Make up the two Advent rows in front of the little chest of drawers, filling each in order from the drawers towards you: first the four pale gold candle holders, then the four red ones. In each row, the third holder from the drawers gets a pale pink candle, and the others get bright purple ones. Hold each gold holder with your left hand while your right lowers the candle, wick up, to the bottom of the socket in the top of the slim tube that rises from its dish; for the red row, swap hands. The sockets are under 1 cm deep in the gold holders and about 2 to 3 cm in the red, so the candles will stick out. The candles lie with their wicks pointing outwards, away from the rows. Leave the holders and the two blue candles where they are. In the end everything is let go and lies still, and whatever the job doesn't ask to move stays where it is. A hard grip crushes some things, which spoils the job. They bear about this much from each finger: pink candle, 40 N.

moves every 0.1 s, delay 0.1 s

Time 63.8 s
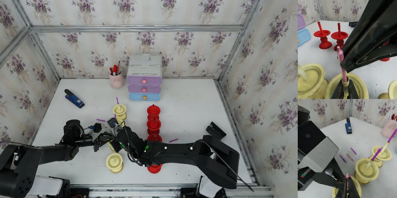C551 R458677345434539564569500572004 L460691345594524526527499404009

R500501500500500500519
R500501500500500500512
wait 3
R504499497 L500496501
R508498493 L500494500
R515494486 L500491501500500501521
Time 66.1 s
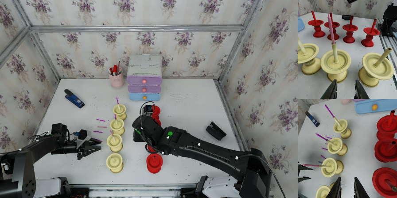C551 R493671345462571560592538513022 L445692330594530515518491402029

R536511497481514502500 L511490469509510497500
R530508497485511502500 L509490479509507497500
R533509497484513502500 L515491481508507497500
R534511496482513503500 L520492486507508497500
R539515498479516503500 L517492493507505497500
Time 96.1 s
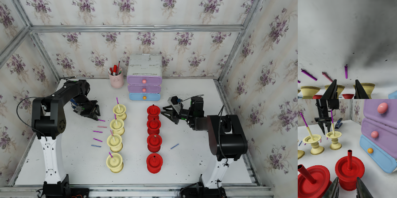C551 R519688384411525538540502592029 L428711385535593491522501597029

L499512498
L499512498
L499512499
L499512499
L499512499
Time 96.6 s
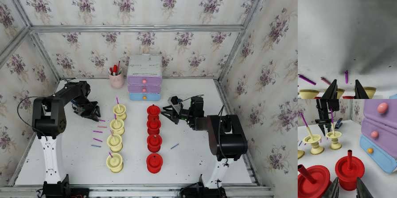C551 R519688384411525538540502592029 L428713385535593491522501597029

L498512498
L498512498
L498512498
L498512498
L500500500
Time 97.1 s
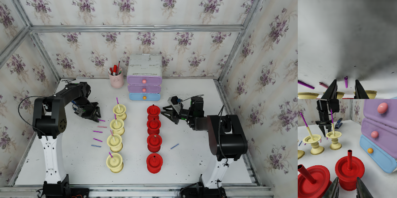C551 R519688384411525538540502592029 L428715385535593491522501597029

hold
L500499500
hold
L499500500500500500471
L499500500500500500471
L499500500500500500489
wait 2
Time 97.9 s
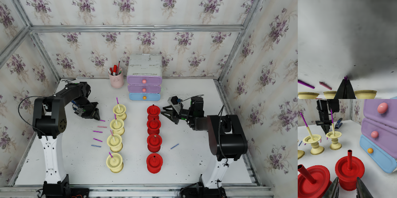C551 R519688384411525538540502592029 L428715385535593491522501597003

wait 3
L500494500
L500488500
R496502503 L500480500506505502498
R491503505 L501475500512511504498
R486505508 L503467499518515505498
R483508510 L504459501523517506498
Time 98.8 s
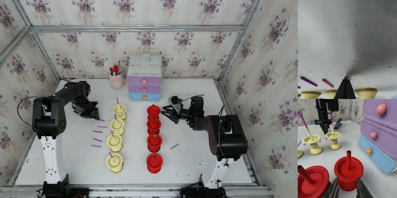C551 R518688384411525539540500591029 L427712384532594493528498596003

R479510512 L508456503525519506498
R479509514 L509458505526519506498
R480506516 L512462504525519507498
R480505516 L513463503525519507498
R480505515 L516461503525519507498
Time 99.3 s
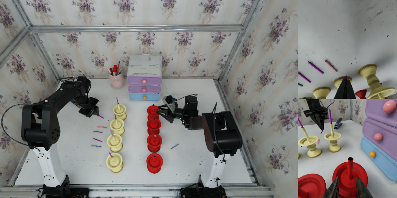C551 R512690387411525538540501592029 L431699383527596509548479585003

R481505513 L518460504526519506498
R486505510 L521460504526519506498
R492504508 L523461504527519506498
R495504507 L525462503527518506498
R496505507 L526462503527518506498
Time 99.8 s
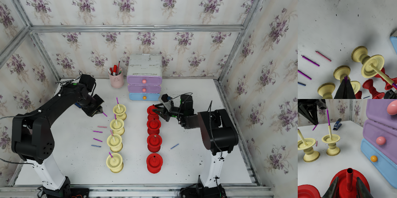C551 R508690389411525539540501592029 L440687380524594526568465564003

R495504506 L528461504527518506498
R495505506 L529461505528518506498
R496504504 L531463505528518506498
R497503501 L531464505528517505498
R499501500500500500478 L533464506529517505498
